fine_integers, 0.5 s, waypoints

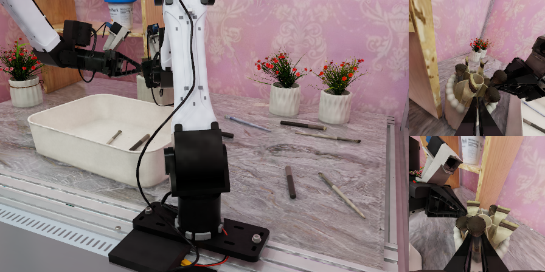R 452 30 139, 71 68 -18, 71 -69 16, 14. L 468 96 132, 42 -89 -16, -84 -45 30, 4. Camera -438 -509 378, 84 38 -39, 41 -91 0
45238,2956,13857,-19252,-9646,-17202,1414,46819,9576,13204,17417,-7636,12166,395

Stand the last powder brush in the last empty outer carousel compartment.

45008,3157,14123,-19221,-9563,-17139,3588,46565,9564,11800,17727,-7383,11646,482
